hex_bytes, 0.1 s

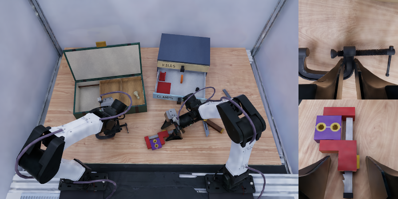R 64 955 396, -87 40 -28, -30 1 95, 59. L -182 939 408, -12 89 44, 97 1 26, 16. Camera 974, -1 85 52, 100 1 0

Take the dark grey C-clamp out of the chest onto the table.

80080080080080080052F800800800800800800FFF
